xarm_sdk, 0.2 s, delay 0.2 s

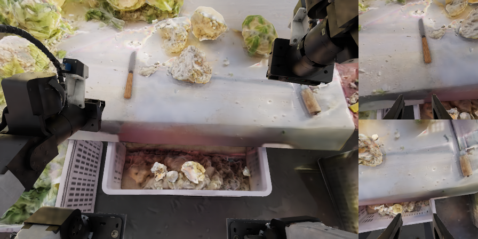R 320 -209 224, 36 -6 -93, -14 -99 1, 42. L 288 214 129, 73 -6 -69, -8 -100 0, 38. Camera 49 -5 570, 42 1 -91, 4 -100 0
right.set_servo_cartesian([320.5, -208.9, 223.6, 179.6, -21.1, -7.9])
right.set_gripper_position(382)
left.set_servo_cartesian([288.0, 214.1, 129.1, -179.7, -46.7, -5.0])
left.set_gripper_position(350)

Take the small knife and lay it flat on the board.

finish()
